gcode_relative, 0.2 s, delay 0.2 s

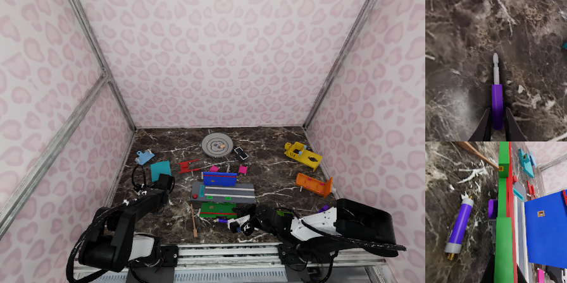R 161 -37 54, 52 70 -49, 67 2 74, 10. L 222 347 18, 29 44 -85, 87 -49 4, 17. Camera -140 64 874, 66 -1 -75, -2 -100 0

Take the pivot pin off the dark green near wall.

T1 G91 G1 X-2.9 Y0.8 Z-2.6 A-0.1 B0.5 C0.5 S0.0
T2 G91 G1 X-15.1 Y0.8 Z3.9 A0.9 B2.6 C1.8 S17.0
